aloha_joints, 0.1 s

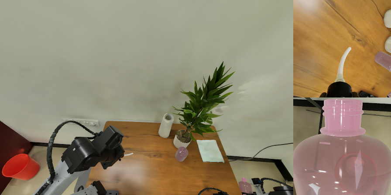R joints -94 110 50 -43 -29 -101, 65 -552 -32, 49 16 -85, 11 -99 -13, 61. L joints -41 61 86 -92 -1 -82, 140 192 287, 30 -25 -92, 60 -70 39, 25. Camera -57 74 890, 69 1 -72, 5 -100 3
[-0.717, 1.068, 1.509, -1.610, -0.009, -1.429, 0.27, -1.640, 1.928, 0.878, -0.744, -0.500, -1.767, 0.65]

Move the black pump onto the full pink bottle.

[-0.717, 1.068, 1.509, -1.610, -0.009, -1.429, 0.00, -1.734, 2.042, 0.933, -0.607, -0.554, -1.858, 0.59]
